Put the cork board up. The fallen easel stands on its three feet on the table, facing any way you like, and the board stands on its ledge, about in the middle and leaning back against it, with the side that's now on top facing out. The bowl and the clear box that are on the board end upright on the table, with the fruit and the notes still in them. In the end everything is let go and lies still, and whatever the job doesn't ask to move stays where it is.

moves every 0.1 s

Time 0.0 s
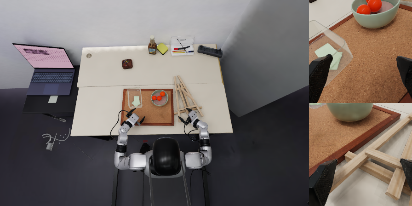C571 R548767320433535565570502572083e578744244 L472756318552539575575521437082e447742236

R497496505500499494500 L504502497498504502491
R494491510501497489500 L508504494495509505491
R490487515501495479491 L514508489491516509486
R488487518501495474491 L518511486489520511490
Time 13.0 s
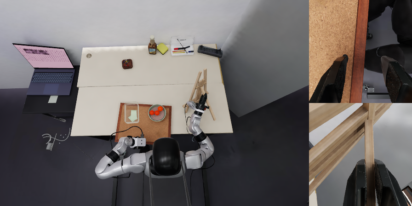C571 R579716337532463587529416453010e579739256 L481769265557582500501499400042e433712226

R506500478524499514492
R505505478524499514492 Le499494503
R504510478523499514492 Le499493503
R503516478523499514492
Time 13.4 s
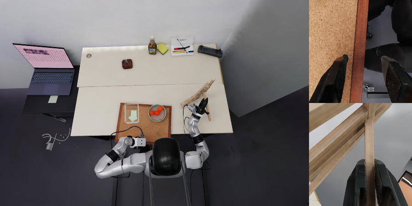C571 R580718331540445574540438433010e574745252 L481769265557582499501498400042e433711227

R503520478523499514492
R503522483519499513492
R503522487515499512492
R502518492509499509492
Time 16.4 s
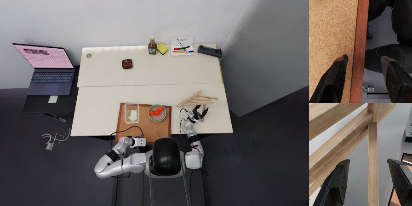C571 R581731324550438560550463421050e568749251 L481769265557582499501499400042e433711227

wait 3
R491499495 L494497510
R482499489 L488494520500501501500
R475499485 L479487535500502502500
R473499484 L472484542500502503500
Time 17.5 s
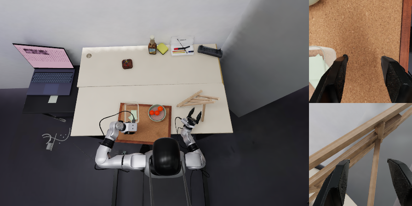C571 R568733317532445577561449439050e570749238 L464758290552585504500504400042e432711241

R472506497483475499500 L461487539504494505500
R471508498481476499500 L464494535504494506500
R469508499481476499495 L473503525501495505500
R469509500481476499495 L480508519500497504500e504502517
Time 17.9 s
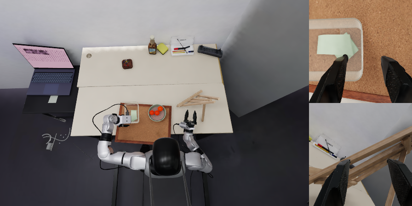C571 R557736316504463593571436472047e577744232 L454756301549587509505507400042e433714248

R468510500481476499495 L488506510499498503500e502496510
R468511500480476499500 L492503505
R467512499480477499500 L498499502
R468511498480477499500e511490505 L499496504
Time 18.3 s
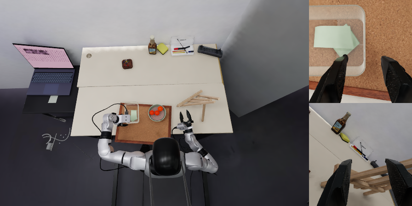C571 R545740316474487596571431510044e583739233 L452759301546588507506504400042e433713250

R468510498480478498500 L500494505
R468509497480478498500 L499494505
R469509496480478497494 L499495504e499490501
R469510494479478497494 L499497502e499490500
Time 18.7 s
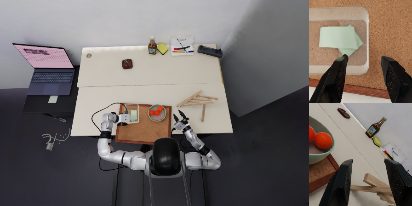C571 R533744315448510585560433545041e586736239 L451757303546588509506507400042e433712250

R470511492478478497495
R470512490478479496500 L501503499
R471513487477479495500
R471514485476480494500
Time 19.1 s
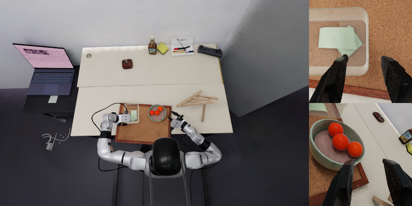C571 R521746311429532563539444573038e587733250 L452758302546588508506506400042e433711250

R472516484474481493500
R473519484474483492500
R475523485473484490500 Le500493500
R477524486473485488500 Le500492500
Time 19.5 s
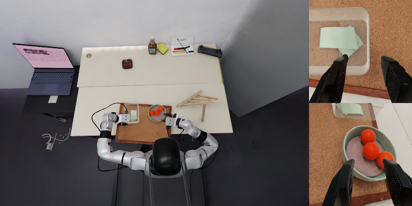C571 R511751306423554534514463592038e582731264 L452757303546588509506507400042e433710250

R482524489475488488500
R485521491478491488500 L501502498
R490517494483495491500
R493511497487497493500
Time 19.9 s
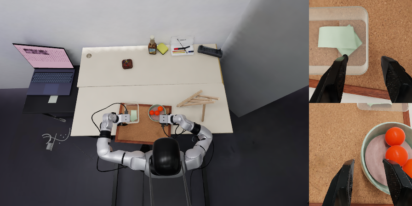C571 R506757302429570511499484599038e575728274 L452758302546588508506506400042e433709250

R496506498492499497500
R497501500496500499500
R498498501
R498496501
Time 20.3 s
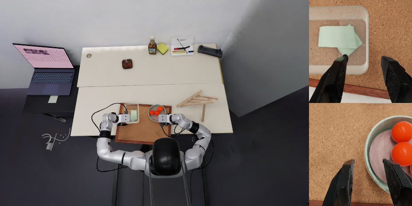C571 R506759302432573507498489599038e573727276 L451758302546588509506506400042e433709250

R497495501
R497495501
R498496502
R499497502
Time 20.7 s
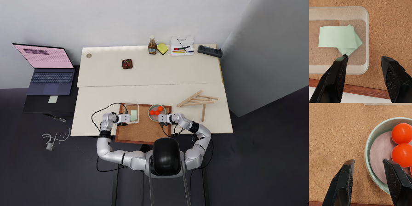C571 R506759302431573507498489599038e573727276 L452758302546588509506506400042e433709250

R499497501
R499498500
hold
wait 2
R496504500 L504505501
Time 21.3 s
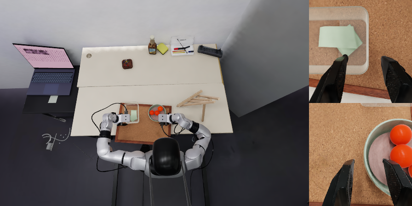C571 R505758302431572507498489599038e573728276 L452758302546588509506507400042e433709251

R492508501 L508510501
R488514502 L513517501
R487518504 L515522500500499501500
R488518504 L514522500
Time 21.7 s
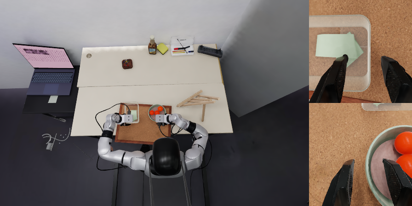C571 R500762302430571506498490599038e569730277 L457762303547588510507507401042e434711251

R490517503 L512520500
R495511502500500499464 L507513500499499501460
R500507502500500499464 L502507499499499502460
R502504501500500499478 L500504498500500501472
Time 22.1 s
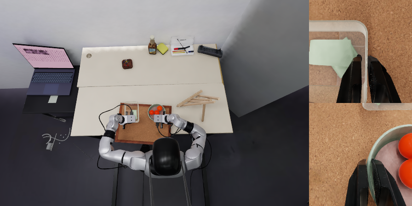C571 R498764303430571506498490599008e567731277 L459766303547588510508507401004e434713252

R501503500501500499494 L499503499500500501493
R501503500501500499494 L499502499
R501503500501500499494 L499503499
R501503500 L499503499
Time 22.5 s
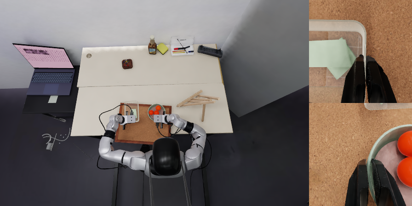C571 R498765303430571506498489599008e567731277 L459766303547588510508507401002e434713252

R501495500 L499495499
R501487500 L499487500
R501480499 L499480499
R499474501 L502475502
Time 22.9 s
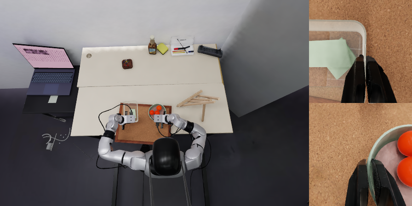C571 R499762302432573506498490599008e567730278 L458763302544589509508506400002e434711251

R498479501 L504481502
R498487501 L504489502
R499493501 L503494502
R498493502 L502494503
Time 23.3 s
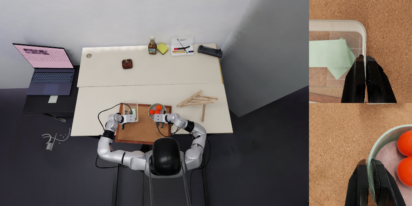C571 R499760302432573506499490600008e567729279 L458760302545589509508506400002e433710251

R497493502 L502494503
R497493502 L502494503
R498494502 L501496502
R498496501 L501498501
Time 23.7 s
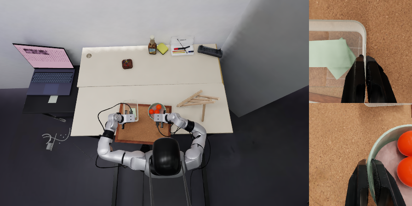C571 R499758303431572507498489599008e567728279 L459759303546588509508506401002e433709251

R499498500
hold
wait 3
R509499497 L491498500
R518497494 L483497499
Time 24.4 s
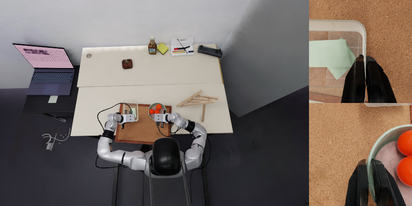C571 R500758303431572507498488599008e569728278 L458759303546588510508507401002e433709251

R530498489 L476498499500494500499
R536499485 L475500498499488500499
R540499481 L474500499500483500499
R543498481 L474500500500480499499
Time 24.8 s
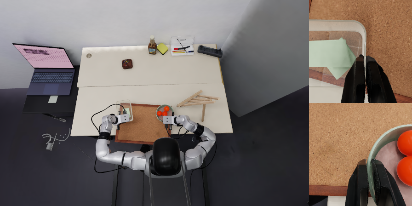C571 R513758299432573508500489599008e579726271 L450758302544589515519507402002e433707248

R543497481 L473500500500478499499
R542497481500498502494 L473501500500478499499
R542496482501498503494 L471501500500478500499
R543496483501498503494 L470501500500478500499
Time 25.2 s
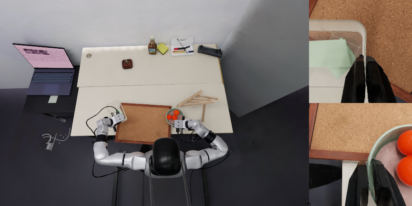C571 R532759292432573507500491600008e592719255 L438759302538589527546507411002e432703244

R541497485501498502494 L468501499500478500499
R539498488 L467501499500477499499
R529505493502499502494 L465501499500477500499
R520513495 L464501498499477500499
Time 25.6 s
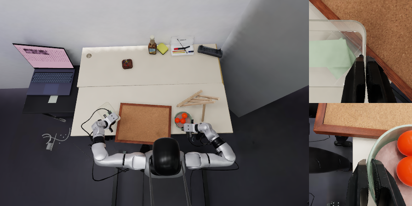C571 R545760287430572506498490599008e595712244 L428759301530588536567508426002e432701243

R510520500 L463502497499477500499
R507527498 L462502497499477500499
R504525496 L464506496499479500499
R505522495497501498494 L467509495498481500499
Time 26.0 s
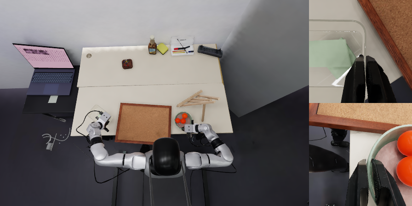C571 R546766288430571508498487599008e595717244 L416759301520588543583508445002e432703243

R504514496 L475515495498486501499
R503509496 L481520495498490501499
R502506496 L488526493497495502499
R502505496 L491527493497497502499
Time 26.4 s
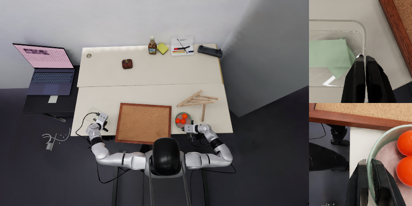C571 R546767288430571508498487599008e595718244 L412765301517587546589507455002e432708245

R502505496 L494522494497499503499
R502504496 L495517494497500503499
R502504496498501500530 L495511494497500502535
R501503497498501500530 L496508494498500502535
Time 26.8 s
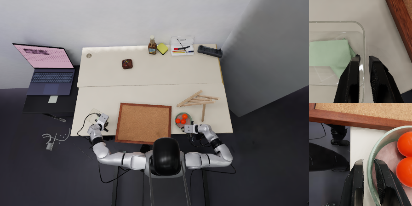C571 R546768288430571508498487599023e595718243 L411769301515587546589508455020e432710245

R502503497498500500522 L497506494497500501525
R502502498498500500505 L498506493497500501505
R501501499 L498505494497500501500
L497506492496500501500
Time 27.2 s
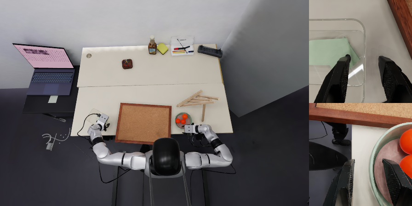C571 R547769287430571507499489599037e595718243 L411769301515588545589508455035e432711245

L498504495
L498503496
L500502498
hold
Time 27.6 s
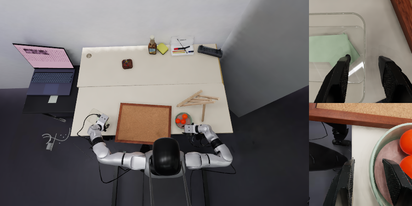C571 R547768287430571507499489599037e595718243 L410770300515589544589507455035e432711245

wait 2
R503492499 L499491498
R507484499 L499482495
R510477499 L499474494
R508473500 L502472498
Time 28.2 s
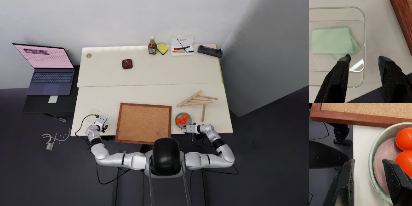C571 R549764287430572506499490600037e595714242 L409765297513590542589508455035e432706243

R505473502504507508509 L502482499506507504500
R503473506508514515509 L501491499509515511500
R501475511511520518513 L504498498512521515505
R500476515513521517509 L506496500514522516505
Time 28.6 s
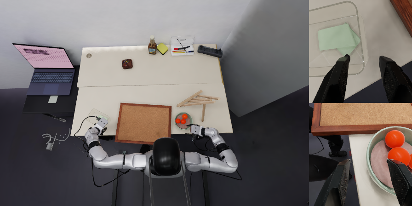C571 R551758287423560523519488597050e596710235 L408763293507589545578523442038e433699240

R500480514512522516513 L506497494514522516505
R501483513512523515509 L509500488513522514500
R502487511510523514513 L510503478513522513500
R502489509509524513509 L511506470512523514500
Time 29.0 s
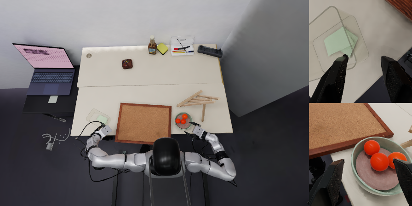C571 R551753291424543548546483587064e594714226 L409763289503584554557543430042e434694241

R503491507508524512513 L516512458512524511506
R503491505508524512509 L522517449511525509506
R504492505507524511510 L530518449513524504505
R503493503506524511506 L538520449513524501500
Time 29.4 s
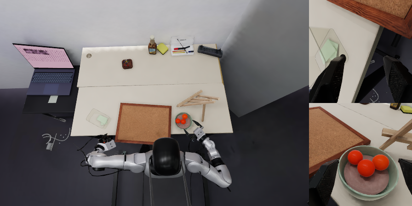C571 R554749295440524577576486563080e589720217 L419768274513572568528563428048e433697237

R504493501505524511500 L545517458515523498500
R504494500505524512500e477517478 L549515464516523496500
R503494499504522510500e478515482 L553511473518522495506
R502495499503519509500 L555511476518521495506
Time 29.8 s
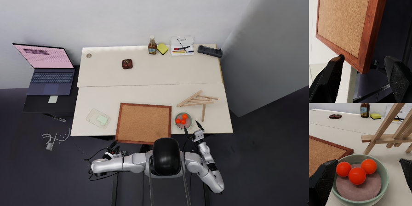C571 R556747297464511593593495537082e582725210 L436772265535553577514578439053e432706231

R500496498502513506500 L556507482519520496500
R499498497501509505500 L557507483520519496500
R498499497500505502500 L558505486521518496500
R497500497 L557504488522518498500
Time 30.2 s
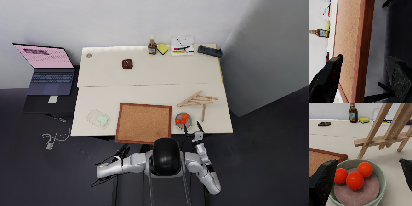C571 R557745297474507596597500526082e579728208 L456774263553530579506592461054e434716225

R496501497 L555503490521518499500
R496501497 L553502492522517500500e513530487
R496501497 L544501495519515500500e513527490
R498501498 L534501498517513501500
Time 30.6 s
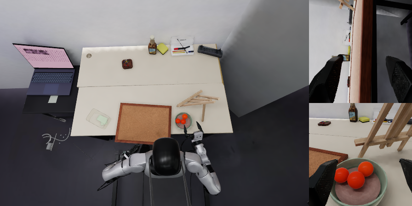C571 R557746296475508596597500526082e579727207 L473774263568509573501599487054e438726221

R499500498 L522501501513510502500
R499500499 L515501500509507501500
L509501497504504500500
Re504498502 L506501495
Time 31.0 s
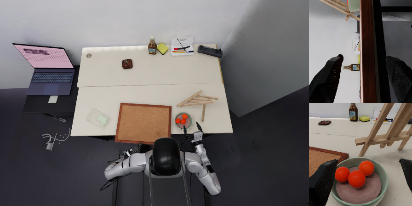C571 R556746296475509596597500526082e579727207 L477773265573502569498600499054e440730223

Re504498502 L504501493
L504501494
L504501494
L503501495
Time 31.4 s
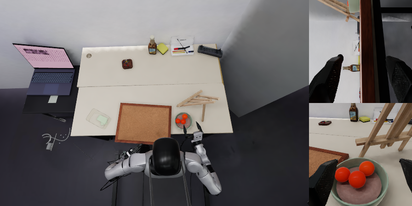C571 R556746296474508596597499526082e579727208 L478774264573502568498600499054e440730222

L502500496
L501500498
hold
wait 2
L504500506
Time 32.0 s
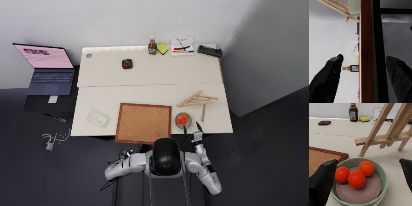C571 R556746296474508596597499526082e579727208 L478774264573502568499600498054e440730222

L507501512
L510501519
L511502523
L511501523
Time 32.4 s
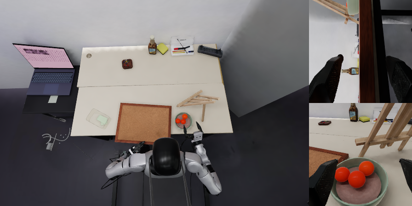C571 R556746296474508596597500526082e579727208 L482774269575502567499600498054e440732224

L508501522
L504500514500498500460
L500500509500498500460
L499499506500498500460
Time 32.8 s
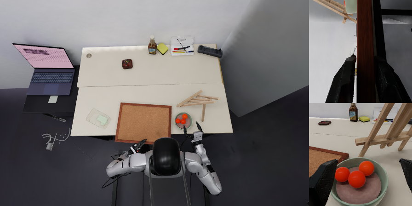C571 R556746296474508596597500526082e579727208 L484775272574502567499600498019e441733226

L498498505500498499479
L498499505500499500484
L498499505501499500485
L497500504500499500485
